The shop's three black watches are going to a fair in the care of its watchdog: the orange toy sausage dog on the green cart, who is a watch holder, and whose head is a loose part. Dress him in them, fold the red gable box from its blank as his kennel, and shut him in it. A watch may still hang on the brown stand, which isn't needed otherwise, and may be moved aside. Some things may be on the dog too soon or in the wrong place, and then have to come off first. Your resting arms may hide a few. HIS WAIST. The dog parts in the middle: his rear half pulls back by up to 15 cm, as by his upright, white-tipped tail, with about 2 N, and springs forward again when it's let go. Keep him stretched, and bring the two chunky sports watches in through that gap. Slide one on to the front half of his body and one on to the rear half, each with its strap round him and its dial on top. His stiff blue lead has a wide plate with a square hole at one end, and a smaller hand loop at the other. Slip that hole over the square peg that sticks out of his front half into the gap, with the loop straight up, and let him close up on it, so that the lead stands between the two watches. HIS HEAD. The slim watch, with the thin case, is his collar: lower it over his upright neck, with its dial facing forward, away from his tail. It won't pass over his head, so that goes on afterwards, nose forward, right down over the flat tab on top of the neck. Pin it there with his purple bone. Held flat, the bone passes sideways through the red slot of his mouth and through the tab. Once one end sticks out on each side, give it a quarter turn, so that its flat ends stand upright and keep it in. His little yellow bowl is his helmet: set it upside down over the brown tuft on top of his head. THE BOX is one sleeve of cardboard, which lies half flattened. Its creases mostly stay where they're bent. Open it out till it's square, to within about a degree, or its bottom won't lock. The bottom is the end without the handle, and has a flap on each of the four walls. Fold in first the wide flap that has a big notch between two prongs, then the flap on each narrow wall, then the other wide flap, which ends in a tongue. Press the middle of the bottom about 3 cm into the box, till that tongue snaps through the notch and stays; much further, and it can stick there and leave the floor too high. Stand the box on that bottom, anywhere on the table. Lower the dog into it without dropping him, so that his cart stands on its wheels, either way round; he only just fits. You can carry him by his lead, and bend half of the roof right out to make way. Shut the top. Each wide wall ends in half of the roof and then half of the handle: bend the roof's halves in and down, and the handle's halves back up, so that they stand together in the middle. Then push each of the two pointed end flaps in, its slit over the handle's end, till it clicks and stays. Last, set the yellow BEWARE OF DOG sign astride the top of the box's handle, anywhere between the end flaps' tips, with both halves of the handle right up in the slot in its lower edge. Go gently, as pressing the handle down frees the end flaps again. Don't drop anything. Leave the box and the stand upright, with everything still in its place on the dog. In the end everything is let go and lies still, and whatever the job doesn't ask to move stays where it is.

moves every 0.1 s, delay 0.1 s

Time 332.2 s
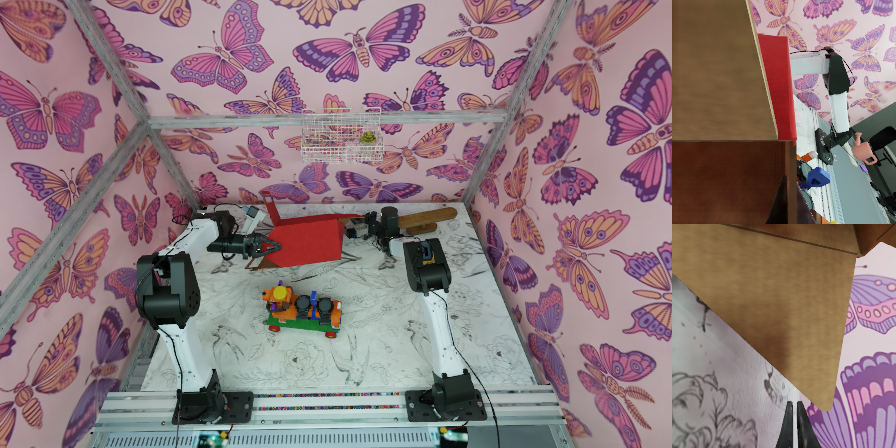C551 R512721435428524565503408538004 L458677369599515500510432427002

L498501502
R499502499 L498501502
R499503498 L499501502
R499503499 L499501502
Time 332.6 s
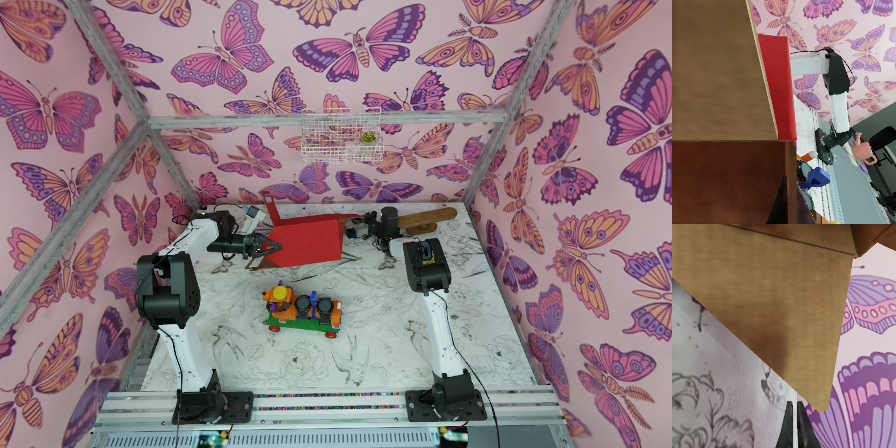C551 R512720435428523566503407537004 L458677369599515500510432427002

R500503499 L498501502
R500503499 L498501502
R500502499 L498501502
R500502499 L499501502
R500503499 L498501502
R500503499 L498501502
R500503499 L498501502
R500503499 L499501501
R500503499 L499501501
R500502499 L498501502
R500502499 L498501502
L498501502
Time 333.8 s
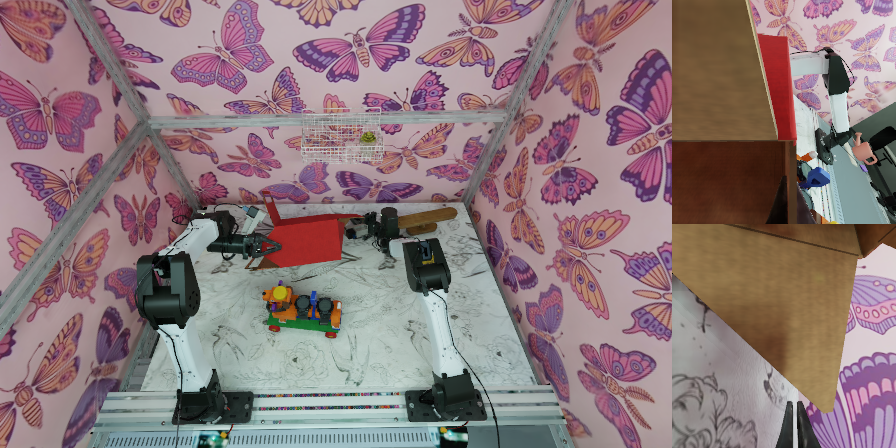C551 R512721435428524566503407537004 L458677369599515500510432427002

L499501501
L499501502
L498501502
L498501502
R496497499501500500500 L498501502
R491495497502500501500 L499501501
R488492495503500501500 L499501502
R486489493503499502500 L498501502
R490486489 L498501502
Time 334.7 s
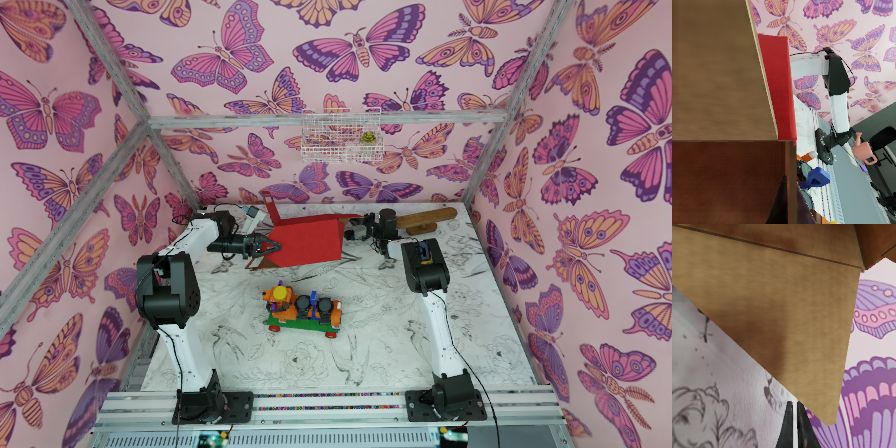C551 R509721434428521566503406533004 L458677369599515500510432427002

R494483485 L498501502
R494480479499499501500 L499501501
R494476478 L499501501
R494471478502499501500 L499501501
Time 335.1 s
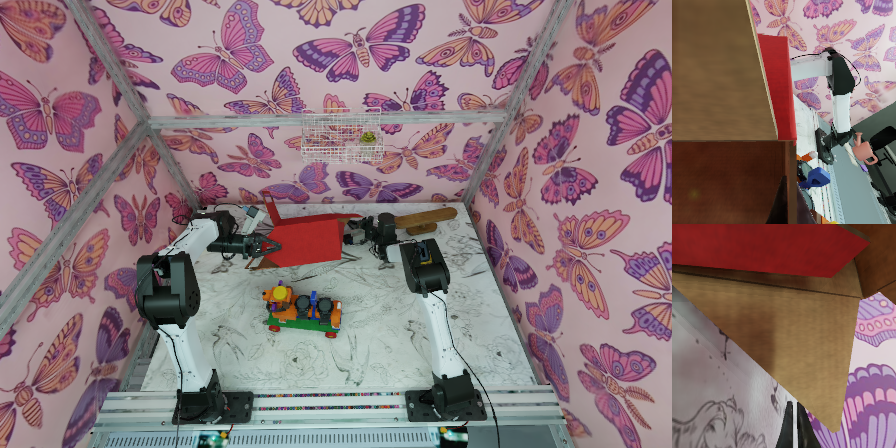C551 R508721428428522566503406535004 L458677369599515500510432427002

R494466480504499502500 L498501502
R493461481506498503500 L498501502
R492456482507496504500 L498501502
R488453484507491507500 L498501502
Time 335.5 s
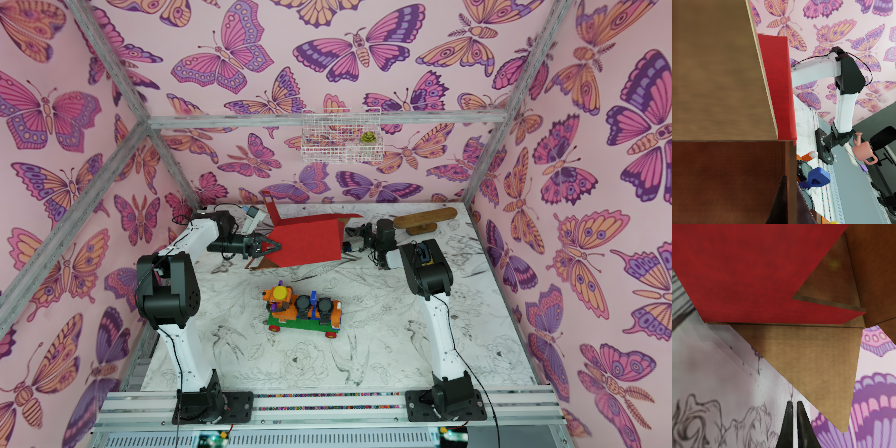C551 R506721419427524564502407537004 L458677369599515500510432427002

R484452484506485509500 L498501502
R479456485504481513500 L499501501
R476460485501479515500 L499501501
R474463489501480516500 L499501501
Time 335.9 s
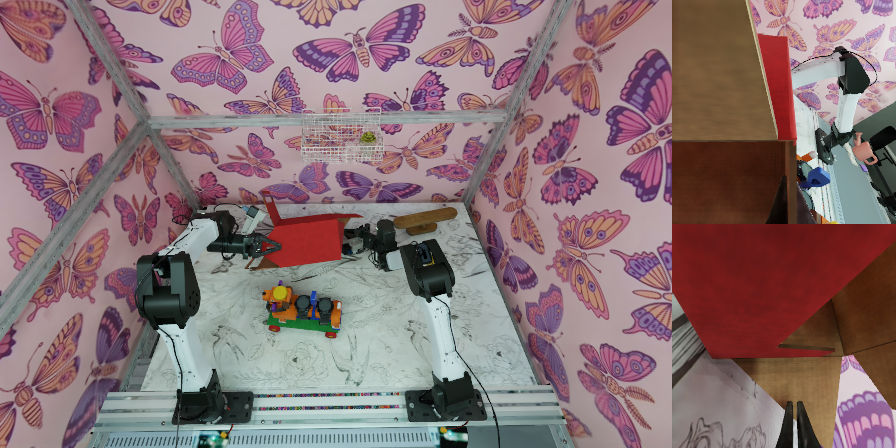C551 R501713415416515552506407536004 L458677369599515500510432427002

R473472491500481517500 L498501502
R475483490499483515500 L498501502
R475489490498485513500 L498501502
R480487491500489509500 L499501502
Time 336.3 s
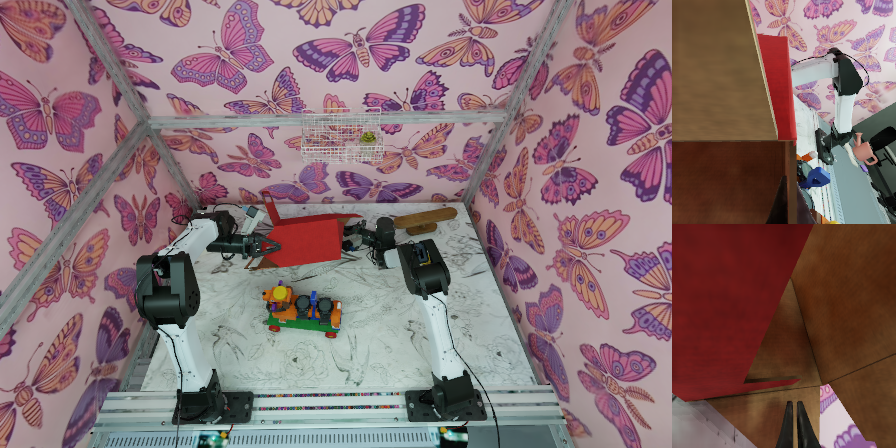C551 R497711415410504543514409538004 L458677369599515500511432427002

R483486492501492506500 L499501502
R486485492501494503500 L499501502
R487485493502494502500 L499501502
R495486492502495502500 L499501502
